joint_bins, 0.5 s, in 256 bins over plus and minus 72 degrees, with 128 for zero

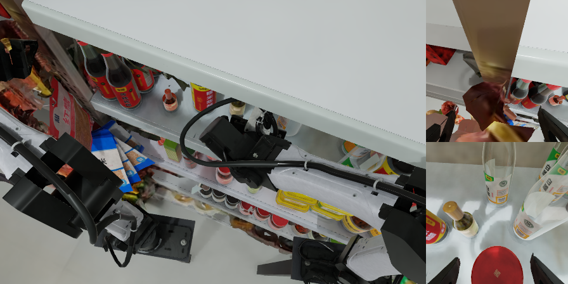R joints 61 94 57 -30 50 61, 278 11 487, 79 -13 -60, -18 -98 -2, 76. L joints 64 90 96 -61 50 49, 277 500 684, 84 0 -54, -2 -100 -3, 92. Camera -56 65 1176, 37 6 -93, 15 -99 0

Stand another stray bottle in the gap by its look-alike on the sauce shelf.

128 128 128 128 127 128 212 128 128 128 128 128 128 255
